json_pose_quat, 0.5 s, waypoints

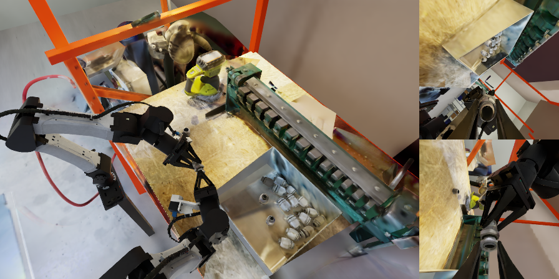R 285 -21 204, 30 96 -1, -11 4 99, 25. L 291 24 206, 49 -73 -47, 69 0 72, 25. Camera 137 -301 875, 30 47 -83, 85 -52 1
{"right": {"position": [0.285, -0.021, 0.204], "rotation": [0.145, 0.066, 0.707, 0.689], "gripper": 0.025}, "left": {"position": [0.291, 0.024, 0.206], "rotation": [0.514, 0.706, 0.487, -0.006], "gripper": 0.025}}

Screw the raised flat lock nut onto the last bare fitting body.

{"right": {"position": [0.283, -0.020, 0.204], "rotation": [-0.084, 0.277, 0.654, 0.699], "gripper": 0.000}, "left": {"position": [0.278, 0.022, 0.202], "rotation": [0.505, 0.742, 0.440, -0.028], "gripper": 0.000}}
